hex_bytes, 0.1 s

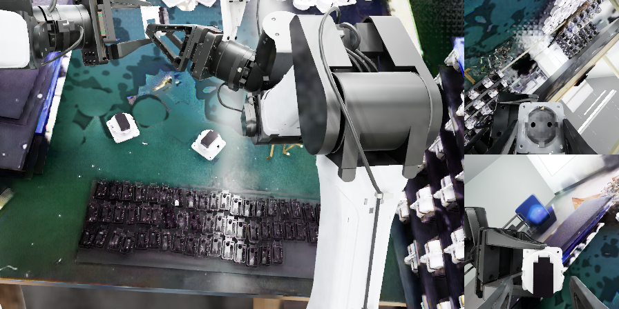R -31 505 481, -90 2 44, 34 66 67, 61. L -59 500 490, 85 27 46, -20 -65 74, 46. Camera 699, 12 86 49, 99 -13 0

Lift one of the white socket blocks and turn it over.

7FF8047FA8008008005CE8008008008008008009E0
